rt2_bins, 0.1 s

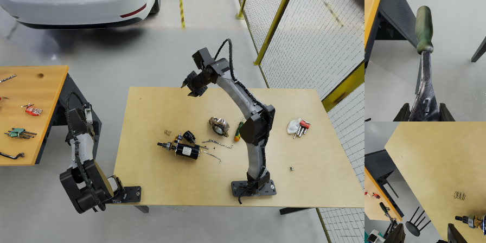R 409 -17 252, 26 51 -82, -53 -63 -56, 46. L 305 458 142, 62 31 -72, 14 -95 -28, 32. Camera -185 38 957, 52 -3 -86, -5 -100 1

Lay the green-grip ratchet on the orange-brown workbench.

0 128 128 128 128 128 128 126 135 148 124 124 125 146 255
